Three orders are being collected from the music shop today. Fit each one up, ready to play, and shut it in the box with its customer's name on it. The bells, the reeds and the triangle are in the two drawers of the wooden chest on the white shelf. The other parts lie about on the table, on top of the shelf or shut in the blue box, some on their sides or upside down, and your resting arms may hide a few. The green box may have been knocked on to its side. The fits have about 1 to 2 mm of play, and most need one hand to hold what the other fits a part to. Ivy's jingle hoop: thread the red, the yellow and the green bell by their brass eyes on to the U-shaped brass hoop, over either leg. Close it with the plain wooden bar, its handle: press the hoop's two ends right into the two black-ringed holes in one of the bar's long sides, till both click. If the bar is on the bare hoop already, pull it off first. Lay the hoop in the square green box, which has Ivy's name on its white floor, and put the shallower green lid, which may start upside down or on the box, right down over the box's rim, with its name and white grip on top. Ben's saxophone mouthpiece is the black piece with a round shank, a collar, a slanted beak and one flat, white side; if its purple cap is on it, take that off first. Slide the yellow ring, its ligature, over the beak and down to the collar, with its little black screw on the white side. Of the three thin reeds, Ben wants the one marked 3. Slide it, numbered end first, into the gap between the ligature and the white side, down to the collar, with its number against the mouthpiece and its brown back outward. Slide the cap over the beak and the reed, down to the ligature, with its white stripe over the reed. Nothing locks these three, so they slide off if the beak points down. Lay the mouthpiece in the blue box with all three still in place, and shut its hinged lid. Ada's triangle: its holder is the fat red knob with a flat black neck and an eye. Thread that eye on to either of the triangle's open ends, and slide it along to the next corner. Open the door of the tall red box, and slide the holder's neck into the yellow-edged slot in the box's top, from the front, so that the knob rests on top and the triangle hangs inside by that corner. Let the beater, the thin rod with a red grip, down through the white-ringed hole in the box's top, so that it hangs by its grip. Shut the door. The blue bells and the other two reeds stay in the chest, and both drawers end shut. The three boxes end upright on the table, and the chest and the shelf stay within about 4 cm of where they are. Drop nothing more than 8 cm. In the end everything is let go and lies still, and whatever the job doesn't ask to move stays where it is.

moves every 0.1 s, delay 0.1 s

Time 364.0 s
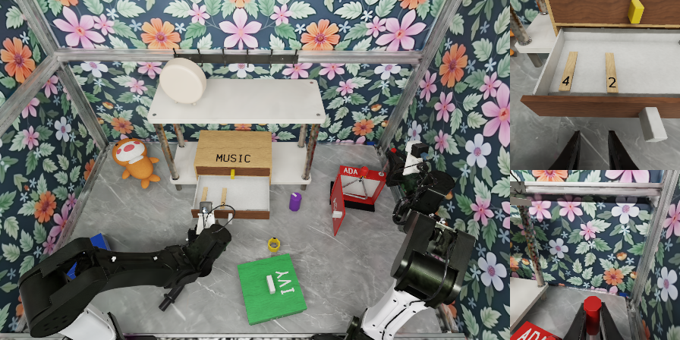C550 R601660409484494599599495515013 L467697367501550586600499499028

R499498500
R499498500
R500498500
R500498499
R500498499
R499498500
R499498500
R499498500
R500498499
R499502500502500499490
R499507500503501499490
R499517500503501499490
R501527501
R502535502500502500490
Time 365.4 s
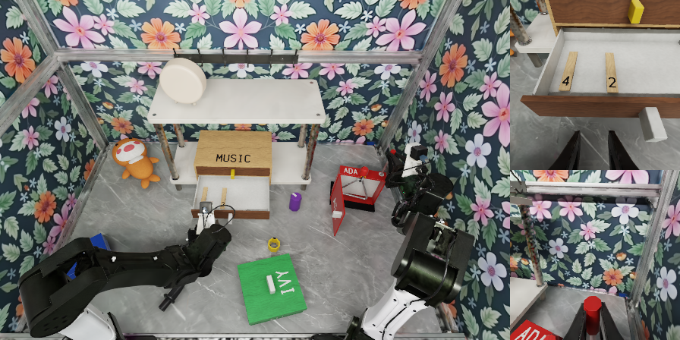C550 R601662409485493599599494515013 L467697367501550586600499499028

R501534502
R500522501501501500490
R499517501
R498513501
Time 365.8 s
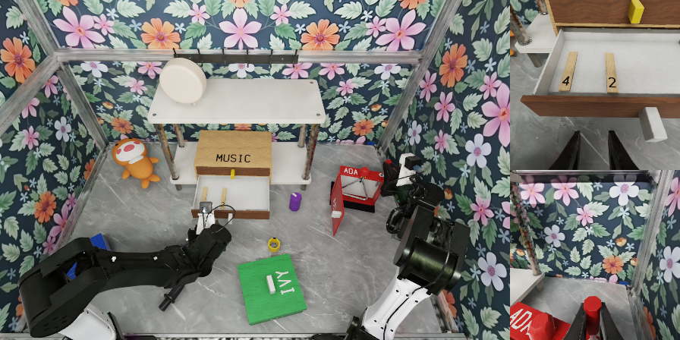C550 R602672409487496599599497513013 L467697367501550586600499499028

R498513501502500499490
R498511501
R498509501
R498509501501500499490
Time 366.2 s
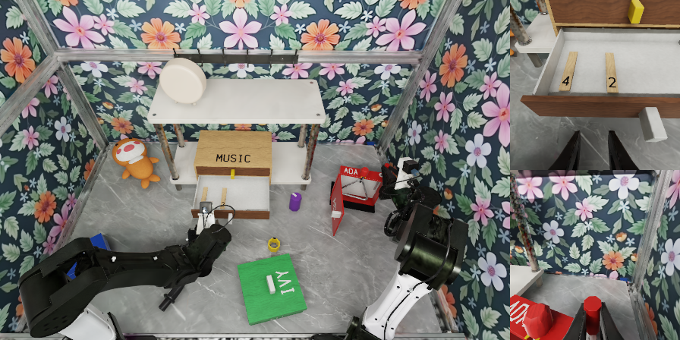C550 R602676409487496599599497513013 L467697367501550586600499499028

R498510501
R497510501500500499490
R497511501
R497509501
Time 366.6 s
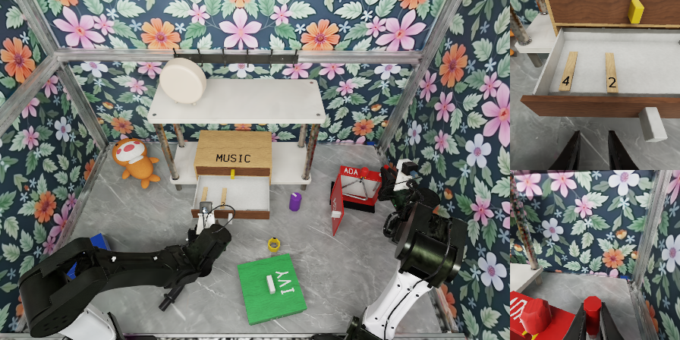C550 R602678409488497599599498512013 L467697367501550586600499499028

R497508501
R497505501
R497503501
R497503501
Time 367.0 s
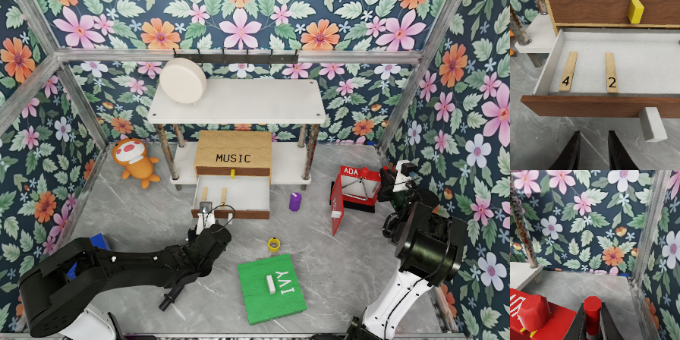C550 R602680409488498599599499512013 L467697367501550586600499499028

R497503501
R497502501
R497500501
R497498501
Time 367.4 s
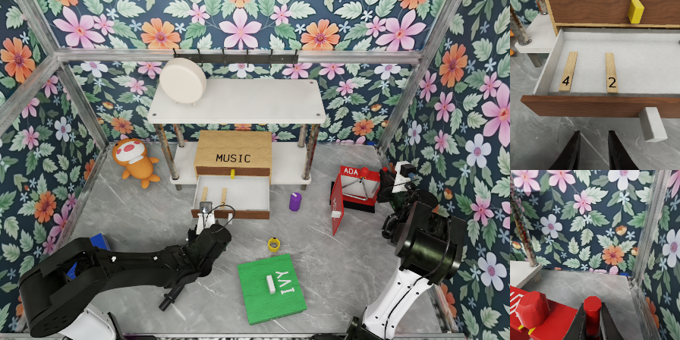C550 R602681409488497599599498512013 L467697367501550586600499499028

R498499501
R498499501
R498499501
R498499501
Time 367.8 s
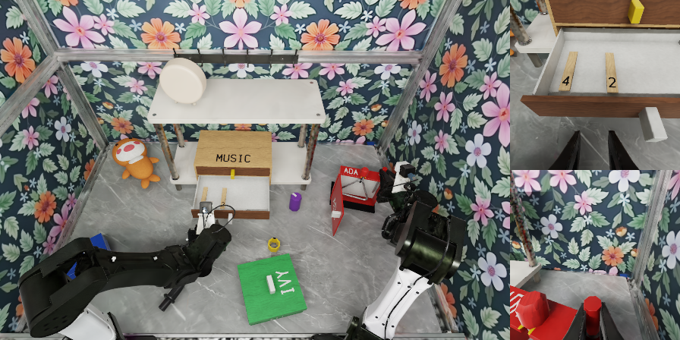C550 R602681409488497599599497512013 L467697367501550586600499499028

R498499501
R498499501
R498499501
R498499501
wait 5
R499499500500499501521
R499499500500499501521
R500499500500499501518
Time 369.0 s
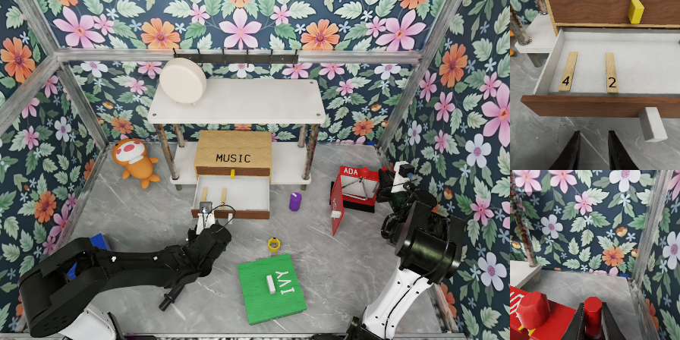C550 R600681409487497599599497513024 L467697367501550586600499499028

R508499499
R509500499
R509500499
R507500499
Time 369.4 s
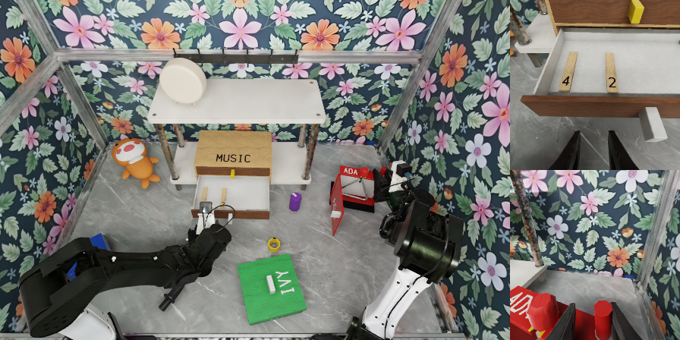C550 R599681410485497599599497515033 L467697367501550586600499499028

R505500500
R505500500
R505500500
R504499500
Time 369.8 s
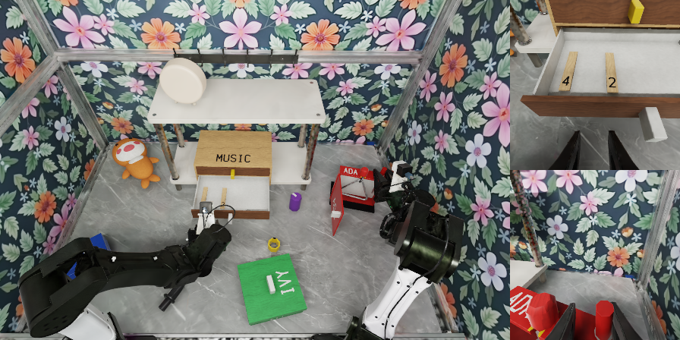C550 R599681410485497599599498515033 L467697367501550586600499499028

R503498500
R502498500
R502498500
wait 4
R501498494498499500500 L500500500500500500495
R502497488496499501500 L500500500500500500495
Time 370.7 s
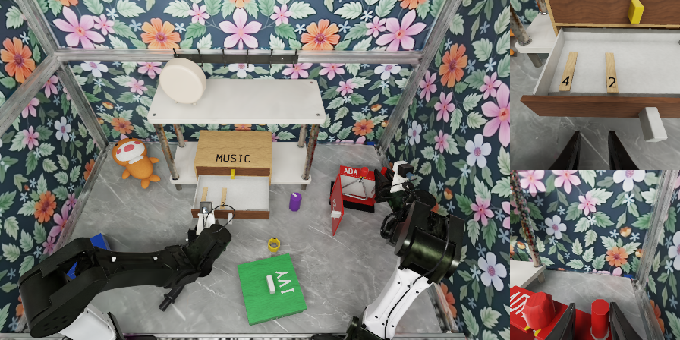C550 R600681409486497599599498514033 L467697367501550586600499499028

R510494477492505504500 L500500500500500500492
R516492468489511506500 L500500500500500500492
R500505460478524508500 L500500500500500500492
R484522458467535509500 L500500500500500500492
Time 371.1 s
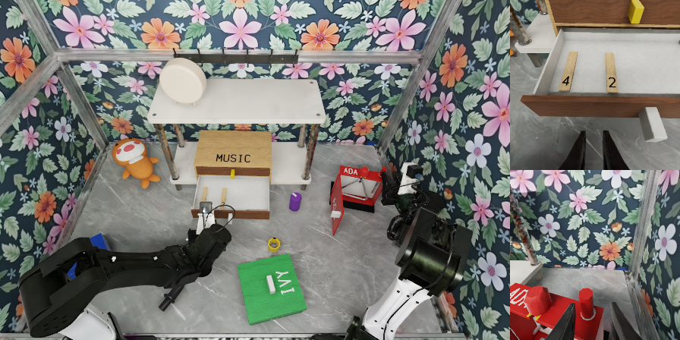C550 R605678403494503600600502506033 L467697367501550586600499499017

R466530457463539510500 L500500500500500500493
R458533456462539510500 L500500500500500500495
R463536451462541510500 L500500500500500500495
R467537446462542509500 L500500500500500500495
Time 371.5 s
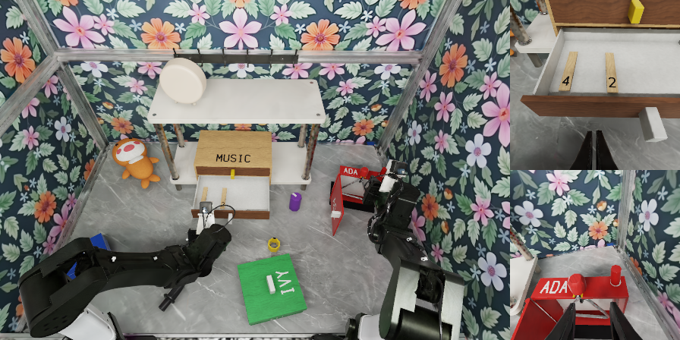C550 R590676393520529594597508477033 L467697367501550586600499499004

R467525448466541507500
R466511449470540505500
R465504454473536504500
R464505458473533504500 L500500500500500500506
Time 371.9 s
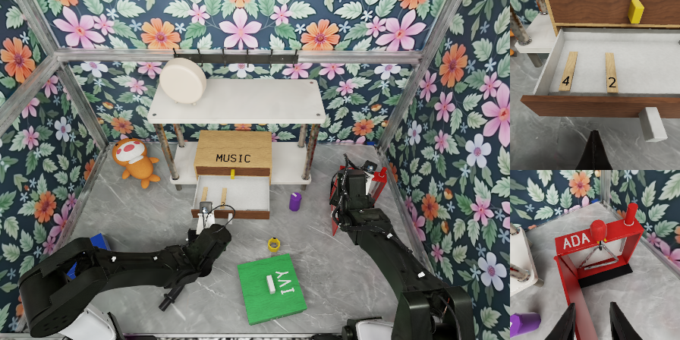C550 R570678384539558572585506448033 L467697367501550586600499499000

R469508466476527503500
R472506473480522502500
R481503483487514500500
R485500492492507498500
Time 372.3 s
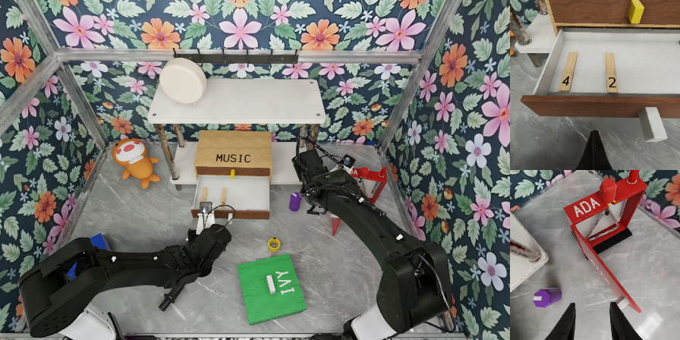C550 R554677380546573551573502431033 L467697367501550586600499499000

R495501493495504497500
R501501493496502496500
R504503492496502495500
R504503493497501495500
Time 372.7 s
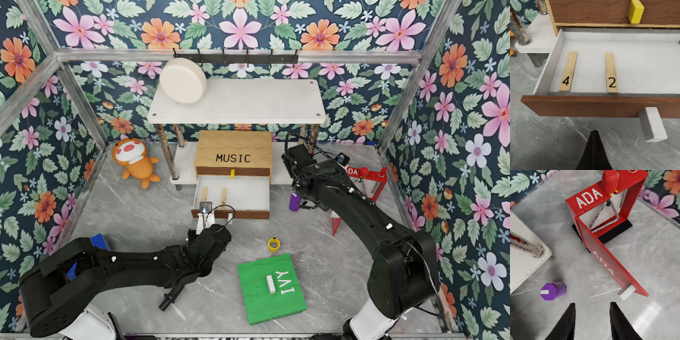C550 R551677380547575546570501428033 L467697367501550586600499499000

R503502494497500495500
R503502494497500495500
R502502495498500496500
R502501497499500497500
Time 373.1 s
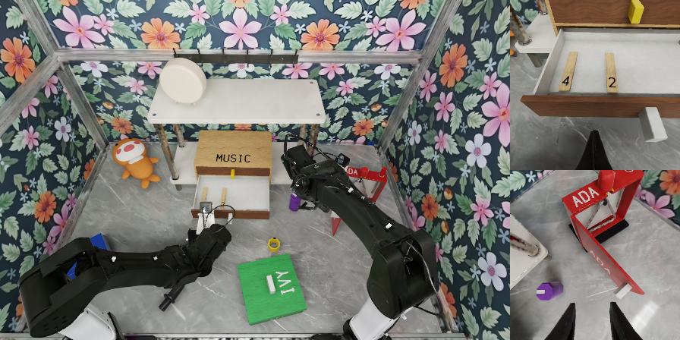C550 R552677379548575545569498428033 L467697367501550586600499499000

R502501498
hold
hold
hold
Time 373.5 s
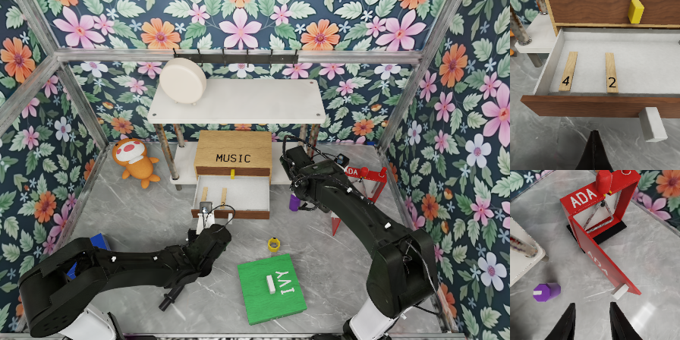C550 R552677379550574545569497428033 L467697367501550586600499499000

R500502499
R500502499
R500502499
hold
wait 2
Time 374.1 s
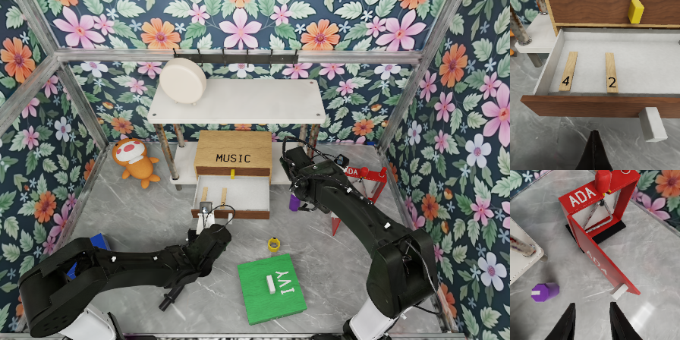C550 R552677379550574544569496428033 L467697367501550586600499499000

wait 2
L501499507
L502499513500501500500
L504498518
L507497522
L510495527501504499500
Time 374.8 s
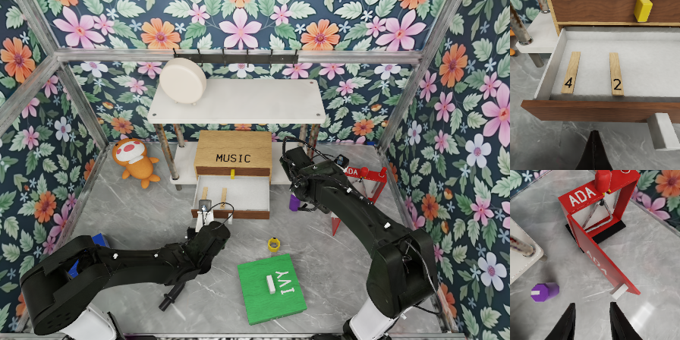C550 R552677379550574544569496428033 L465698370500551586600501500000

L512494530502504499500
L510495539502504499500
L510494545502504499500
L509494550502504499500
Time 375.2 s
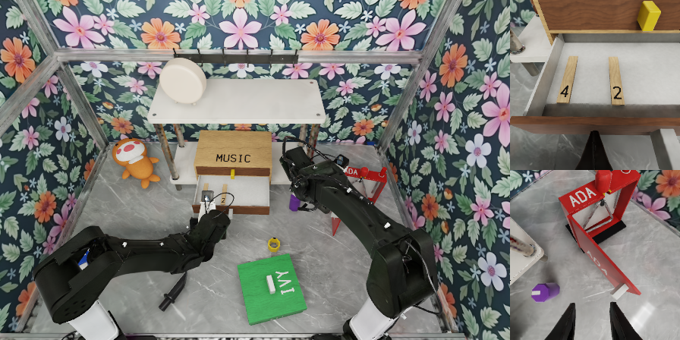C550 R552677379550574544569496428033 L466699379500552585600501499000

L509493551502503499500
L508493550502503499500
L507493550502502499500
L507493543502502499500
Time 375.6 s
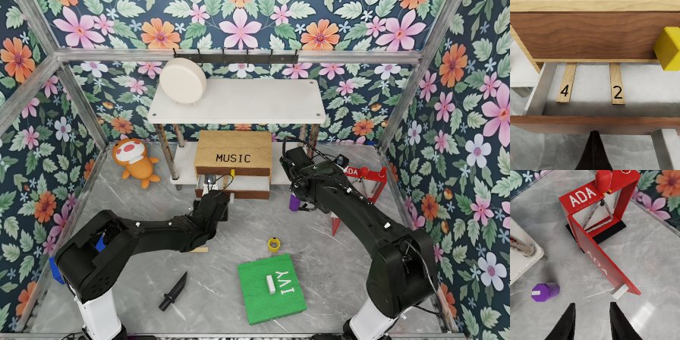C550 R552677379550574544569496428033 L466699394500552585600501499000

L506493537503502499500
L505493528503501498500
L505492523503501498500
L505492521503501498500
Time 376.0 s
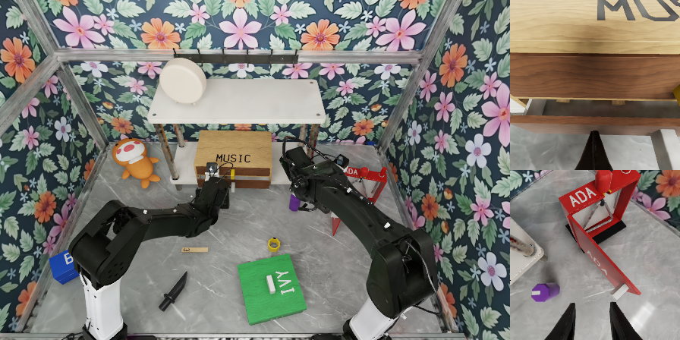C550 R552677379550574544569496428033 L466699403500552585600501500000

L504492520503501499500
L504493516502501499500
L504493513
L504493510502501499500
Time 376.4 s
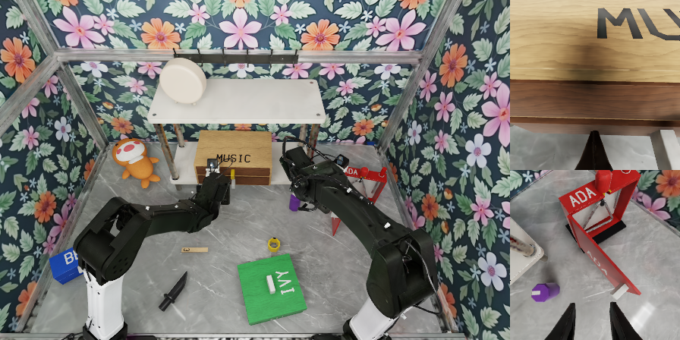C550 R552677379550574544569496428033 L466699406500552585600501500000

L504493509503501499500
L504494509503501499500
L504494509503501499500
L504494508503501498500
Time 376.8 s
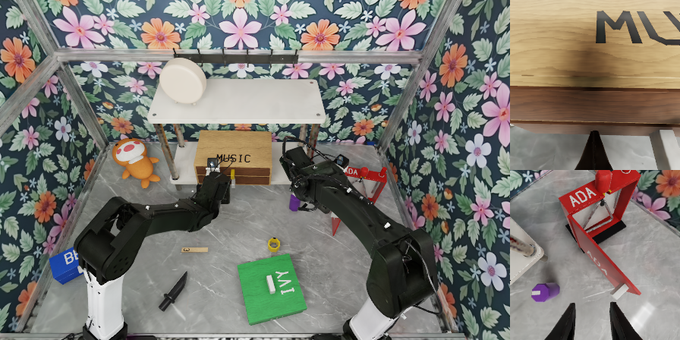C550 R552677379550574544569496428033 L467698407500552585600501500000

L504494506503501498500
L504494506502501498500
R500504506502500501466 L504494497503501498540
R501509512504499502466 L504494489503500498540
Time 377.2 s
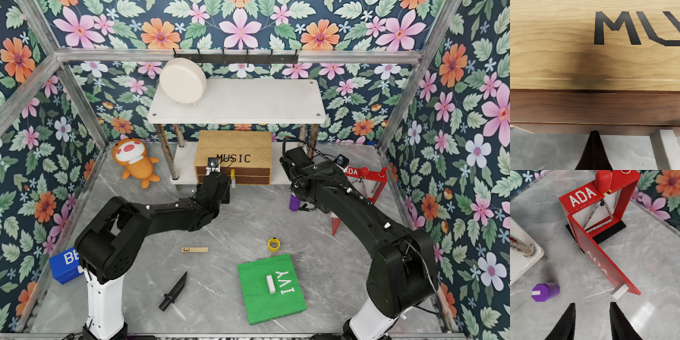C550 R552677379550574544569497428023 L467699407499552585600502500009

R504519514504499502487 L497498472500503503525
R506527516504499502500 L489501456497505508500
R510529514502500502500 L469499445492508517500
R511529512501501501500 L454493446490510523500
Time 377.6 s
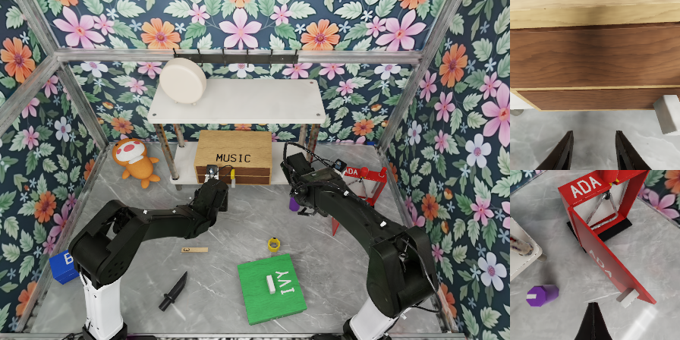C550 R553684380549574546570497429000 L464701400500555584600506496042

R509524509 L443493448488510527500
R507522506499501500500 L438500447485510529500
R505516504 L438507444483511530500
R504511503498501500500 L439511441481512531500
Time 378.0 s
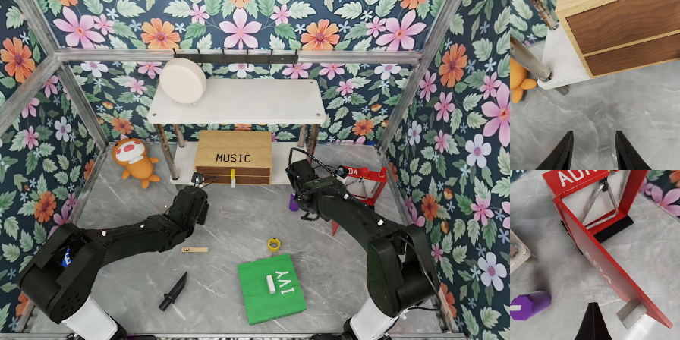C550 R556690381550574546570498428000 L448696386493560580595528487042

R504509502 L439511440481512530500
R504509502 L440511441481513530500
R504509502 L440512440481513530500
R503509502 L441513440480514530500
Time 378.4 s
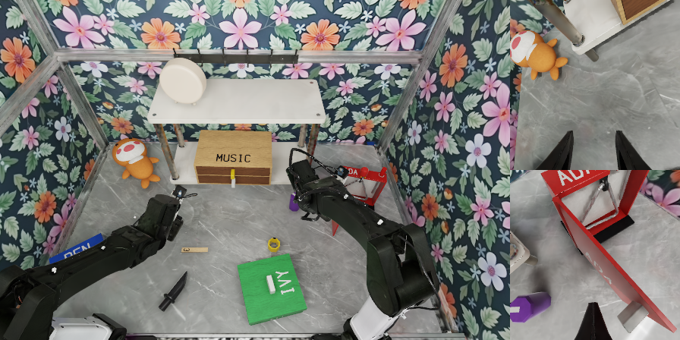C550 R556691381550573546570498428000 L429693371483566573583549475042

R503509502 L443514440479515530500
R503509502 L444514441479516529500
R503508501 L448515442479517529500
R501505501 L451515443479519528500
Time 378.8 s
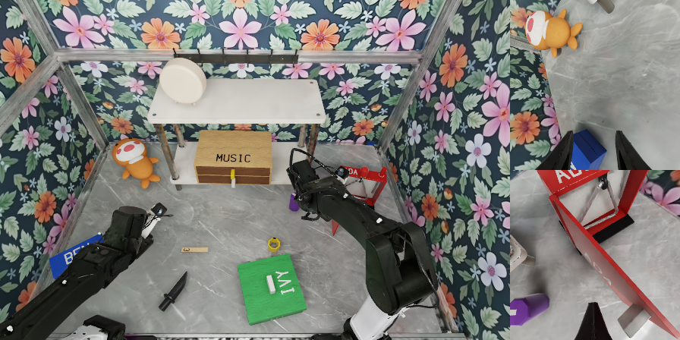C550 R556692382550574545569497428000 L410691357472568568565565461042

L455515448480520527500
L457515452482520525500
L463520460486517519500
L468524467491514514500
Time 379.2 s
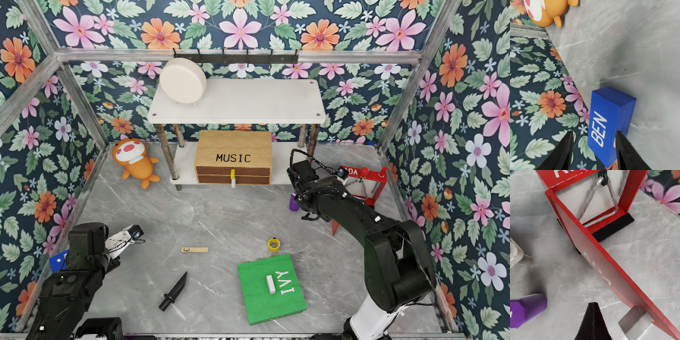C550 R557693382550574544569497428000 L391689343460566564543575449042

L477532475494510507500
L484537481497507502500
L491533486498504499500
L493526488500500498500
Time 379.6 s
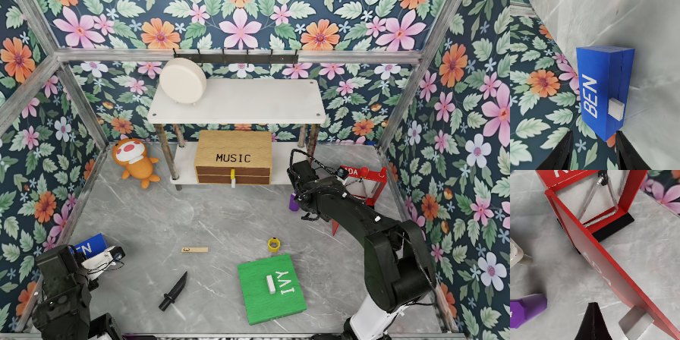C550 R557693382550574544569497428000 L379697333454567558537574444042

L499515495
L503510500501502498500
L505507502501503498500
L505508502501502498500
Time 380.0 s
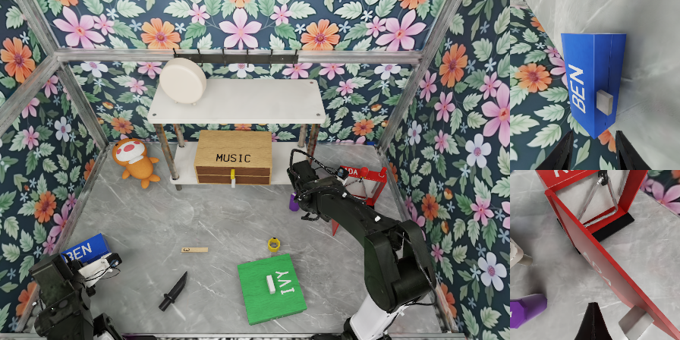C550 R557693382550574544569497428000 L377700330453567557538574445042

L505508501501502497500
L505509501501501497500
L505508500
L503505500
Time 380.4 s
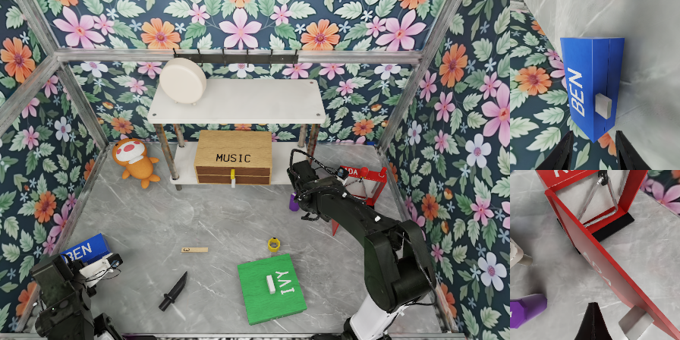C550 R557693382550574544569497428000 L377701331454567558538574444042

hold
hold
hold
hold
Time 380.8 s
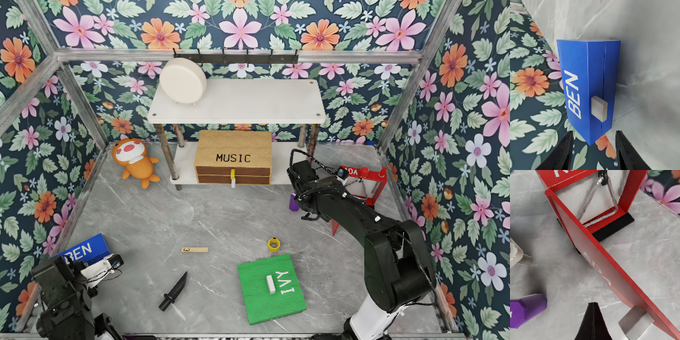C550 R557693382550574544569497428000 L378702331455567559538574445042

hold
R505499503500497500500
R510498506500494500500
R519497507501489500500
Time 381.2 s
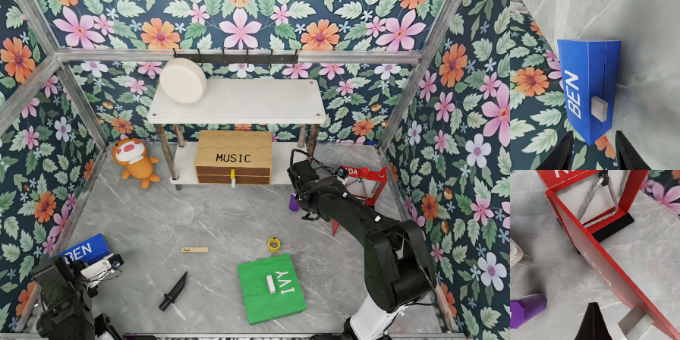C550 R557693382550574545570496429000 L378702331455567559539574445042

R524497506501485500500
R529494505502479500500
R530489509504474500500
R531490513504472500500
